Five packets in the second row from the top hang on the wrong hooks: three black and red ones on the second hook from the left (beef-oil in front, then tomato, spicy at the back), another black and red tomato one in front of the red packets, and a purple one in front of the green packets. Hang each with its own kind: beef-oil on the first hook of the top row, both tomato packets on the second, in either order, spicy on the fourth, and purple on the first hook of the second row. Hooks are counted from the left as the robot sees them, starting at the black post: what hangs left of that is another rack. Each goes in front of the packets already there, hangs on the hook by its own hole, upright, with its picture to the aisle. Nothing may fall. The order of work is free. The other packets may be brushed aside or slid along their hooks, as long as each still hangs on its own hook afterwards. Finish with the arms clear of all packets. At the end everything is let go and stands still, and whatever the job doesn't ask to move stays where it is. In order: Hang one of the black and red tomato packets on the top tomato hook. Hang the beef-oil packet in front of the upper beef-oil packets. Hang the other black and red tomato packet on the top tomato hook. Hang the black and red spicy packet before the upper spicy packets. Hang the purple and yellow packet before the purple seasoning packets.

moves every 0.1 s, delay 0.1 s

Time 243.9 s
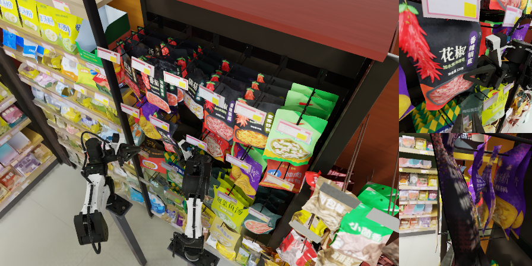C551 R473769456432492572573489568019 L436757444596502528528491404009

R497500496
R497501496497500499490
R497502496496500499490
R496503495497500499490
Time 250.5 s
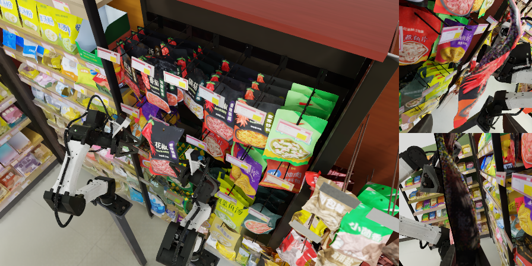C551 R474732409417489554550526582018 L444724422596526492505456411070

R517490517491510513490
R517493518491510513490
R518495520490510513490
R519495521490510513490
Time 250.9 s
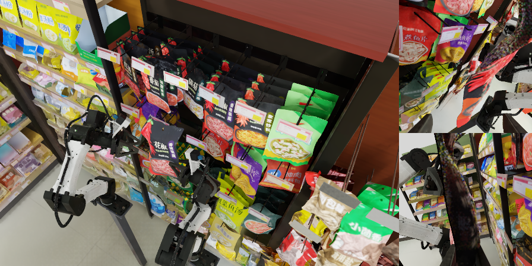C551 R473730408417489554550525583018 L444724422596526492505455411070

R519495521490510513490
R518495520490509513490
R515497519491509512490
R513498517493508511490
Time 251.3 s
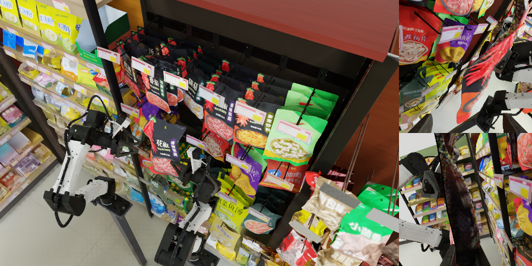C551 R475730410419488557551531580018 L444725422596526492505455411070

R510497513496507508490
R507497508499505505490
R505497505500503503490
R502498502
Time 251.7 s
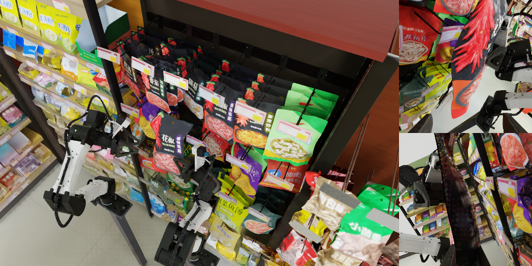C551 R478729413423485562553539575018 L444725422596526492505455411070

hold
R498498498
R498499497
R498499497
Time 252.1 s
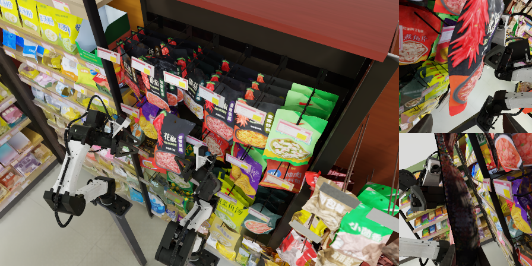C551 R479729414424484563553540574018 L444725422596526492505455411070

R498499497
R498499497
R498500498
R499501499
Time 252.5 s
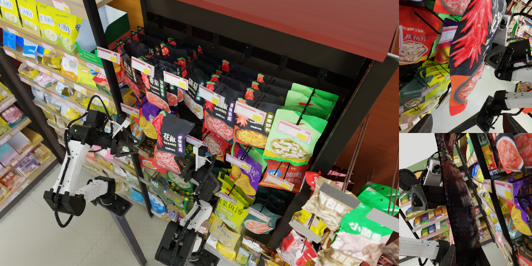C551 R478729413424484563554538575018 L444725422596526492505455411070

R499501499
hold
hold
hold
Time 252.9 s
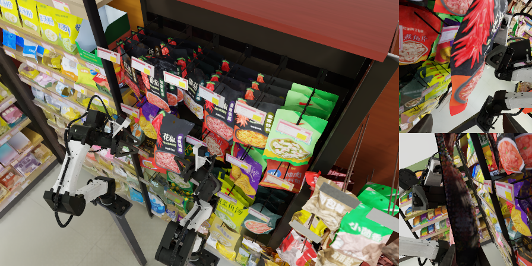C551 R478729413424484562554537576018 L444725422596526492505455411070

R499502499 L502501500500500499500
R499502500 L504502500499501498500
L508502502499502497500
L511500506500503496500
L513499508500503495500
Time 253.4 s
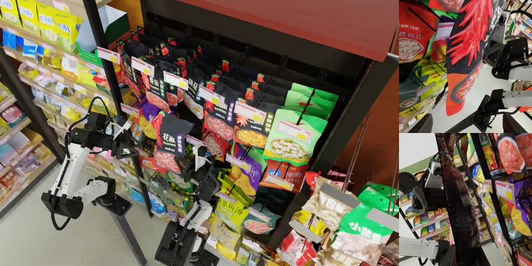C551 R478729413423484562554537576018 L446727420596523486499452412070

L515498510501502495500
L516497511501502494500
L517496512501502493500
L518496514501501493500
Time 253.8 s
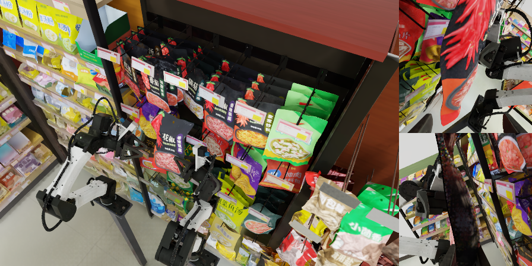C551 R478729413423484562553537576018 L450729420596519479491449415070

L519496514502501493500
L521494511503502492500
L522493511503503492500
L524492510503503492500
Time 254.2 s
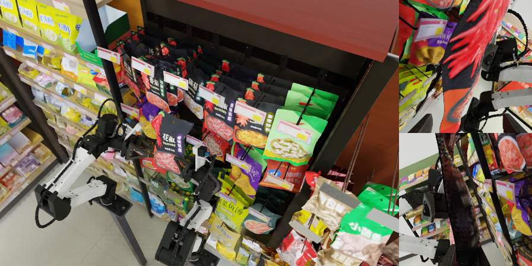C551 R478729413423484562553538576018 L456731419594512469480446418070

L524491511503503492500
L521492511502501493500
L519492512502500494500
L516491511503499494500
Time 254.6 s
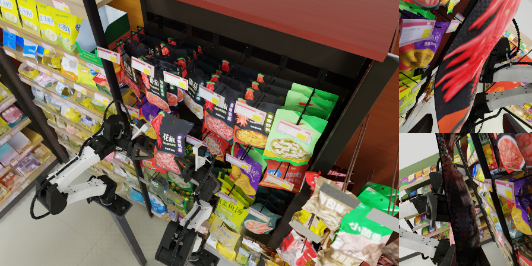C551 R478729413423484562553538575018 L460731418592508461472445421070

L515491510503499494500
L514494509502499495500
L512494509502499495500
L511494509502498496500
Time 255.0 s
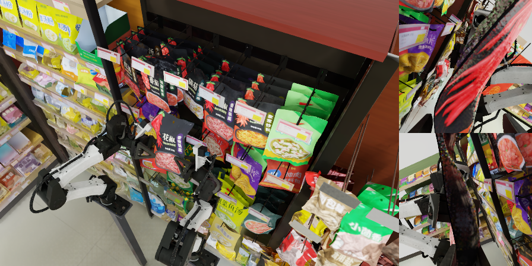C551 R478729413423484562553538575018 L463731418590505458467445423070

L511494509502498496500
L509495507502499496488
L507496508502498496488
L505496508502498497478
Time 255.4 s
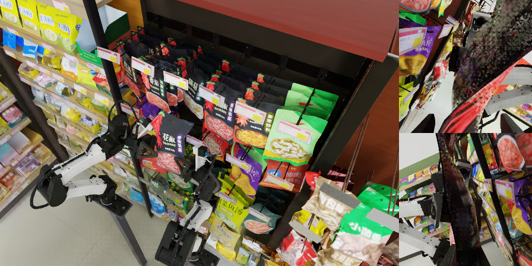C551 R478729413423484562553538575018 L465731419590503456464446424055

L505495506502499497485
L505495506502500496477
L504495506502500496485
L504497505501501497477
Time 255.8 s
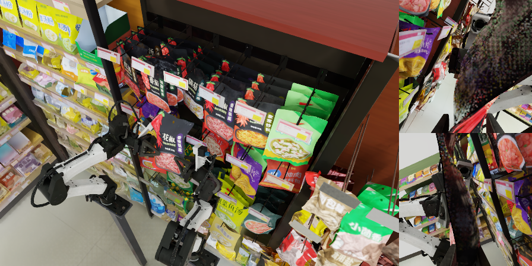C551 R478729413423484562553538575018 L466730419589501454462447424030

L503497504500501497484
L503498505499500498481
L503497505498499499485
L503497505498498500479
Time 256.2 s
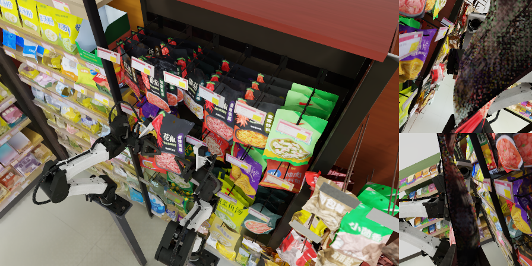C551 R479729413424484563554539575018 L466730419588500452458449424021

L503498505498498501480
R499500498 L502498504498498501480
R498500498 L502498504498498501490
R498500498 L502498504
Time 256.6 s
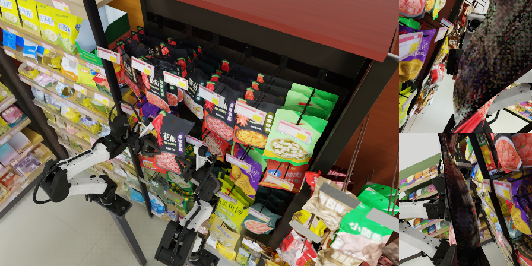C551 R479729413424484563554540575018 L466730419588499452458449425020

R498500498 L501498503
R498500498 L501498503
R498500498 L501498502
R498500498 L501498502
R498500498 L501498502
R498500498 L501498502
R498500498 L501498501
R498500498 L500498501
